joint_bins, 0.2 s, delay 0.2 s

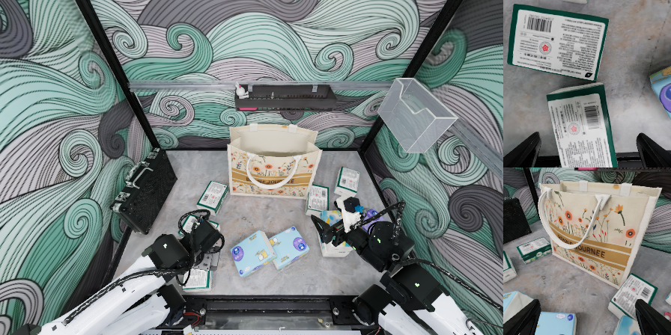R joints 30 30 31 -16 0 0, 233 -172 249, 84 48 -26, 50 -87 -1, 94. L joints -43 51 43 -69 -15 -33, 148 225 119, 35 3 -94, -14 -99 -9, 93. Camera -58 59 802, 65 0 -76, 0 -100 0

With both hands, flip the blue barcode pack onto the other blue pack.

128 128 128 128 128 128 254 135 129 117 140 130 129 254
